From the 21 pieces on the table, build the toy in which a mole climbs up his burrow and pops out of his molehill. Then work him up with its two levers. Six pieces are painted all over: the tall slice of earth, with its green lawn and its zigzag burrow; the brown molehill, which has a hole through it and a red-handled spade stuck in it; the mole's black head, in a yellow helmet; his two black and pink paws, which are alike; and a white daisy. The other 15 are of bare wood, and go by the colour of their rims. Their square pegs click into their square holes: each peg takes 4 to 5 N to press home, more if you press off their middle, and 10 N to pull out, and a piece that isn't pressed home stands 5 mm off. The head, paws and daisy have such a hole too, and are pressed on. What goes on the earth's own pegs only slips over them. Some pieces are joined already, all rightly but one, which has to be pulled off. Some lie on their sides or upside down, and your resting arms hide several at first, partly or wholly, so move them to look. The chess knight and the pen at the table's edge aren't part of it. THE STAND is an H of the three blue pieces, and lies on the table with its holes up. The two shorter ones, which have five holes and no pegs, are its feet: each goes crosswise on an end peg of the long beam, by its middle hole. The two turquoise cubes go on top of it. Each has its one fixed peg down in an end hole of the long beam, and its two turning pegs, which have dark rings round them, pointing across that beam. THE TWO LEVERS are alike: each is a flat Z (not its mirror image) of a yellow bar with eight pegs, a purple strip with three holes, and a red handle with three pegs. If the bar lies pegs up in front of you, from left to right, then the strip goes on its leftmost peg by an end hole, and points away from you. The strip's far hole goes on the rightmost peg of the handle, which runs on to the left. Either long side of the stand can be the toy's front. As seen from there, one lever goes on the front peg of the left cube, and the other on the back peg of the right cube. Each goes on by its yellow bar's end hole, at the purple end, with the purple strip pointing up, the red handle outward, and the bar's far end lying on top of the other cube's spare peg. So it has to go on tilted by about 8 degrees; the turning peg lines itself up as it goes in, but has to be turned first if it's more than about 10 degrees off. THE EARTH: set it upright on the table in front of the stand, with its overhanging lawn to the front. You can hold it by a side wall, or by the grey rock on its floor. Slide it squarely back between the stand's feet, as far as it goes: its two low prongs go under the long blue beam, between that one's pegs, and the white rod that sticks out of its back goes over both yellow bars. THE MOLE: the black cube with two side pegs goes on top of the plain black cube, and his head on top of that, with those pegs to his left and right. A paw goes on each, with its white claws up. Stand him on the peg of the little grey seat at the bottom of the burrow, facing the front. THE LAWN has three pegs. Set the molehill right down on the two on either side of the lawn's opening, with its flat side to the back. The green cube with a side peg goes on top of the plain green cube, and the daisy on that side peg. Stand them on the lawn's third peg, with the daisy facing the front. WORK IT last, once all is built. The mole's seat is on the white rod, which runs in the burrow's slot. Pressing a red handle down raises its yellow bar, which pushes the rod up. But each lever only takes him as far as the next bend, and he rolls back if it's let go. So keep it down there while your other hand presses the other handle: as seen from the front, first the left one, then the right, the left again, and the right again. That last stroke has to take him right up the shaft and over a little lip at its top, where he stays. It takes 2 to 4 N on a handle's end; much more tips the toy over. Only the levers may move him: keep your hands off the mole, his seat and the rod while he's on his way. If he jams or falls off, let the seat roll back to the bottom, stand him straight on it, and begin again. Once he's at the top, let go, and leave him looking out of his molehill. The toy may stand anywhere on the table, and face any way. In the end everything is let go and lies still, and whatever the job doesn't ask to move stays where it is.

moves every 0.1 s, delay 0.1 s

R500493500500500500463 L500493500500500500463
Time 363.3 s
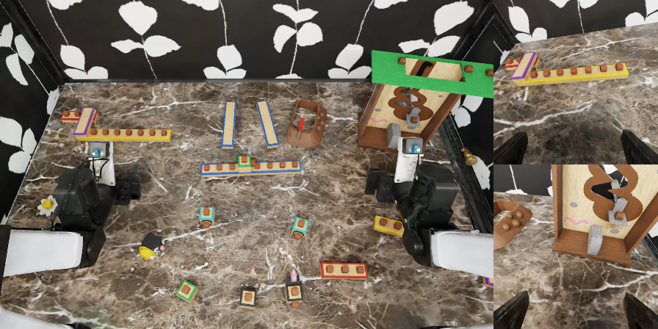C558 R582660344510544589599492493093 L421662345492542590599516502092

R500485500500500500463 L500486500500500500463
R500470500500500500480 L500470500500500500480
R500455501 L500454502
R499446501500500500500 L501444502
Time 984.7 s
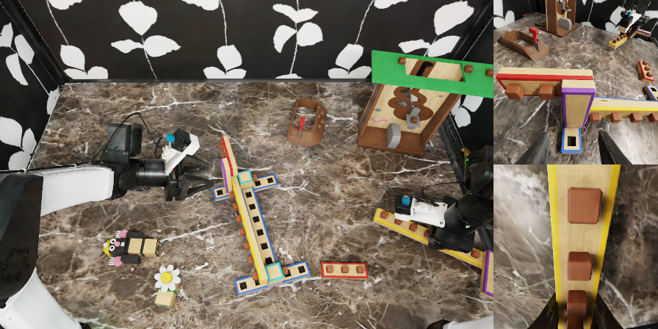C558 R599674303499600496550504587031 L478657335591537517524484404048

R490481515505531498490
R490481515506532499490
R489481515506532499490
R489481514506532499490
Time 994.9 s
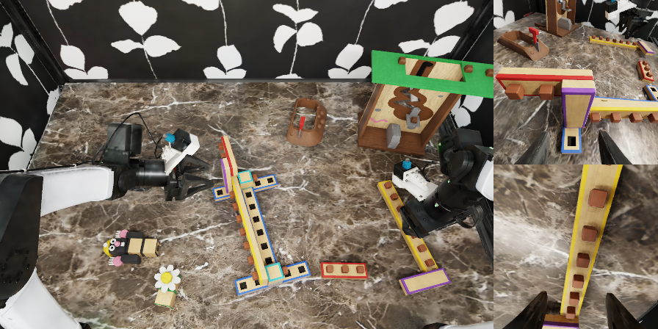C558 R589666308503600500592497538057 L478656335591537517524484404049

R503489477495472491500
R503490477495471491500
R504490477495471491500
R504490478494471491500
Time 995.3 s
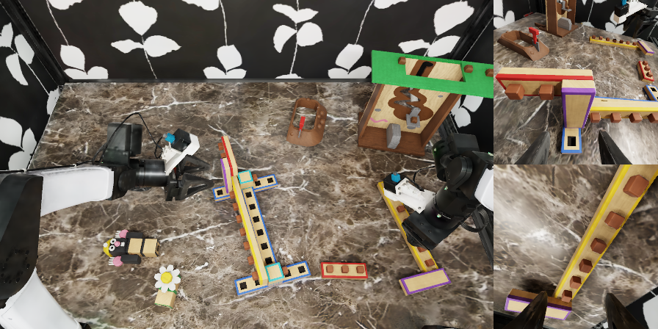C558 R589664303509600499579494561057 L478656335591537517524484404049

R504490479494471490500
R504490479494471490500
R504490478494471490500
R505490478494472490500
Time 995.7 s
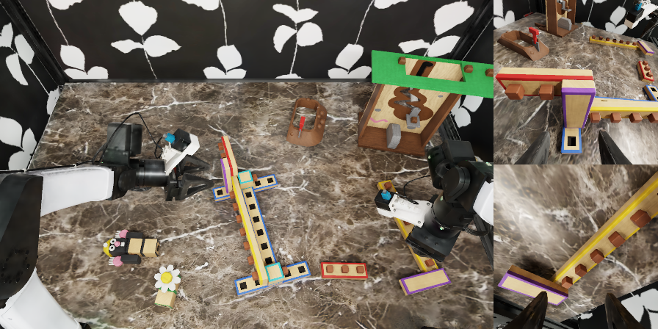C558 R588662298517599499559491580057 L478656335591537517524484404049

R505490478494472490500
R505490478494472491500
R505490478494471491500
R505491478493471490500
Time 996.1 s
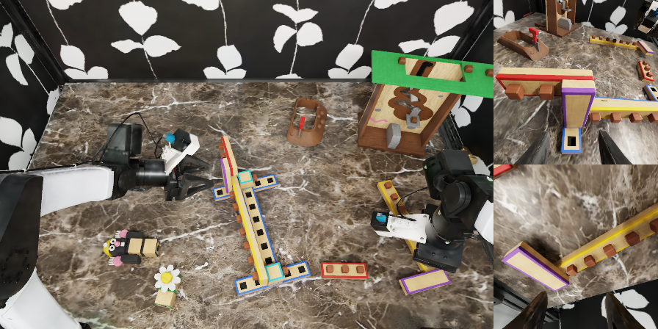C558 R588660293523597501536490593057 L478656335591537517524484404049

R505491478493471490500
R505492478493472490500
R506491478493472490500
R505492478493473490500
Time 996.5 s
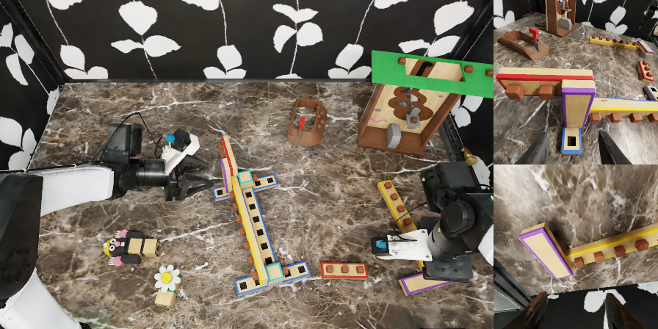C558 R588658289529596506509491599057 L478656335591537517524484404049

R505493479493473490500
R506499482493479491500
R506504486494485492500
R506507490495490494500
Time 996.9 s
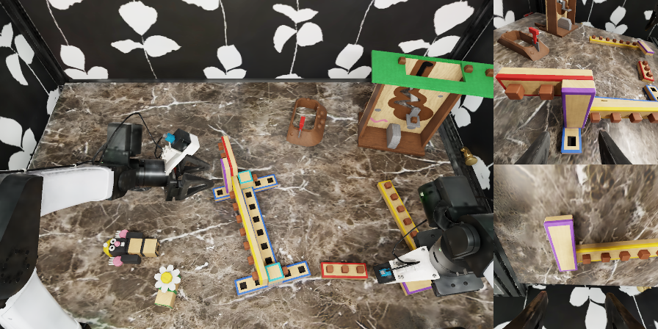C558 R588657284533594510486495599057 L478656335591537517524484404049

R505506493497493495500
R505505497499495496500
R505505500501496496500
R505504501501497496500
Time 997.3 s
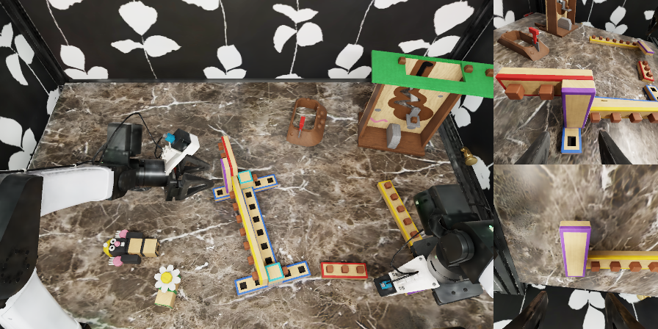C558 R588660282534594507480500598057 L478656335591537517524484404049

R505502501501498496500
R504499501502498496500
R504498501501498497500
R504498500501499497500
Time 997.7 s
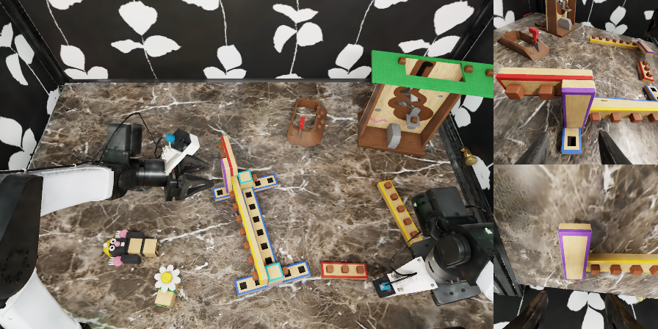C558 R588662282534594508479499598057 L478656335591537517524484404049

R504498500501499497500
R504498500501499497500
R504498499501499497500
R504498499501499497500
R504498499501499497500
R504497499501499497500
R504497499501499497500
R504498499
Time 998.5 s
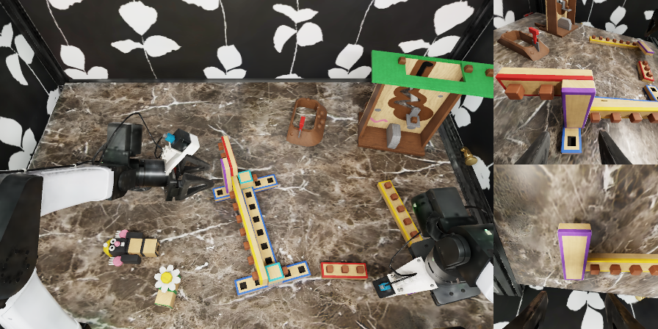C558 R588661282535593509479499598057 L478656335591537517524484404049

R504499499
R503499499
R503498499
R503498500
R504505499
R505511499499499497500
R505520499499499496500
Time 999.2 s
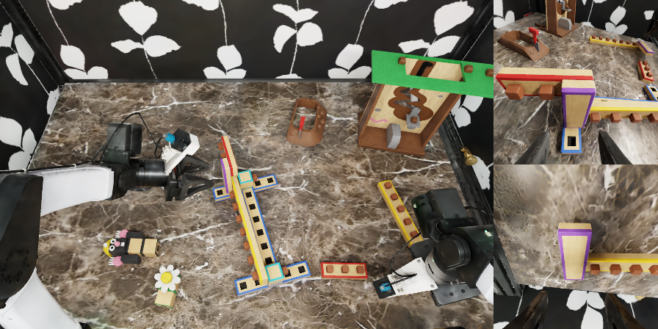C558 R588662282535593509478499598057 L478656335591537517524484404049

R505521501500499496500
R505517503501499497500
R504514505502499497500
R503511506502499498500
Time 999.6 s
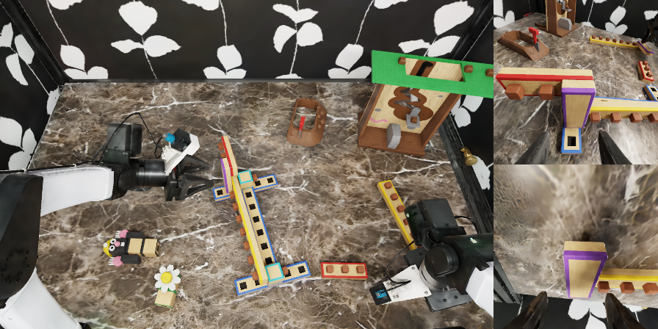C558 R589669281536593508478501598057 L478656335591537517524484404049

R503511505
R503508504
R503507503
R503507503
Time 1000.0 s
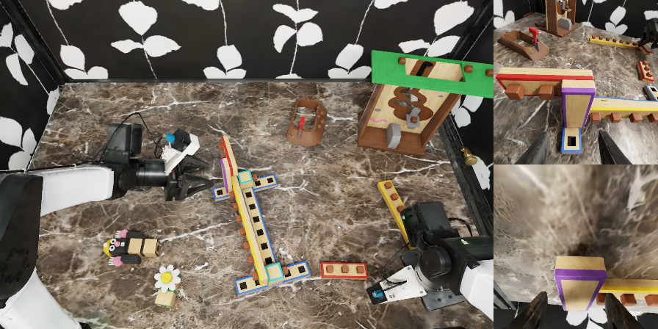C558 R589673281536593508478500597057 L478656335591537517524484404049

R503508502
R503507502
R503505501
R503502502
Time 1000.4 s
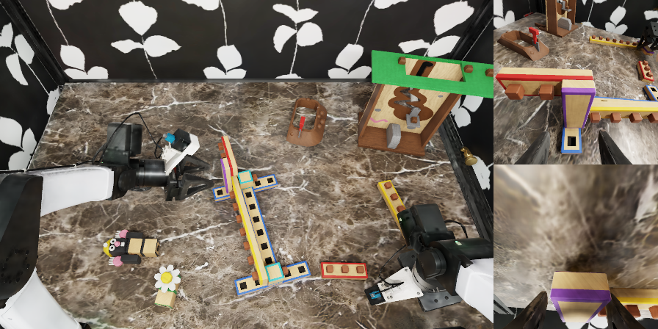C558 R589675281536593508477501597057 L478656335591537517524484404049

R503501501
R503500500
R503500499
R503500499
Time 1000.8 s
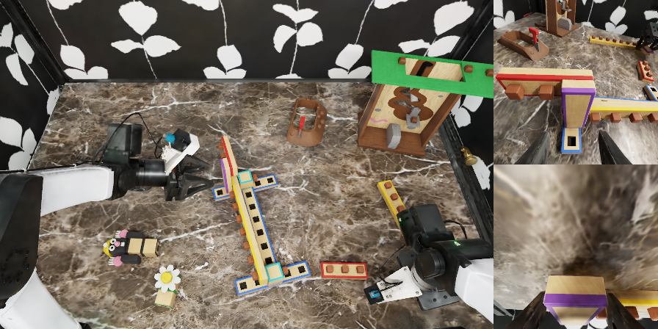C558 R589676282536593509477500597057 L478656335591537517524484404049

R503500499
R503500499
R503500499
R503500498
R503499499
R503499499
R502499499
hold
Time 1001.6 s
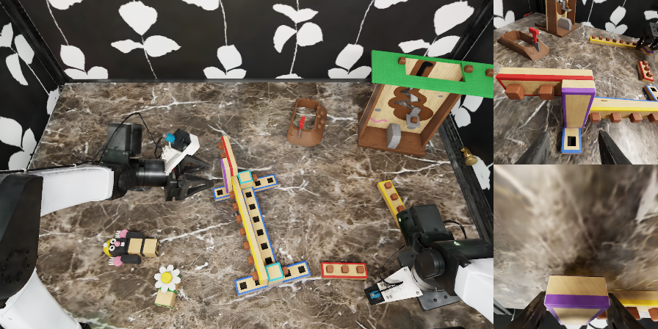C558 R589676282537592509477500597057 L478656335591537517524484404049

hold
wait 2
R501500499500500499460
R501500499500500499460
R501500499500500499461
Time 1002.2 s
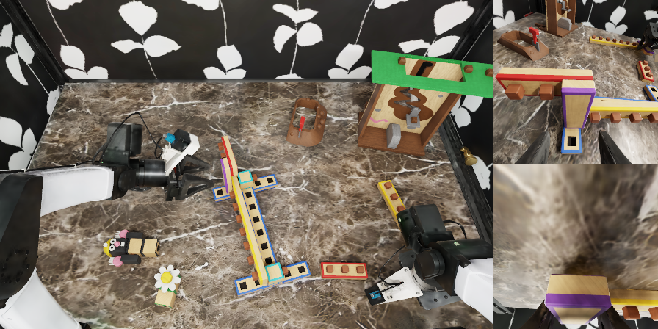C558 R590676282538592509477500597035 L478656335591537517524484404049

R501500499500500500471
R501500499500501500471
R500500500500500500471
R500500500
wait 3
R500491500
R500482499
R498470499500504499490
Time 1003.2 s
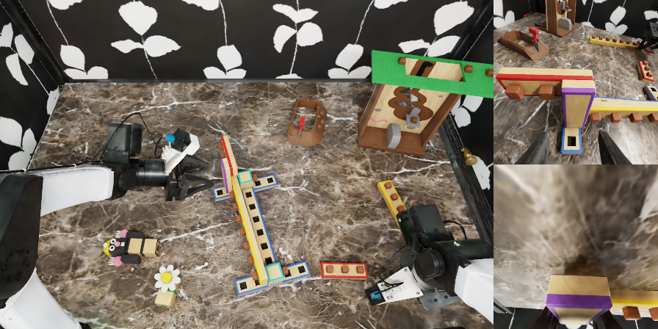C558 R590676282538592508477501597030 L478656335591537517524484404049

R495460502501508499490
R491466502502516497490
R488478498501523496490
R487489493500528495490
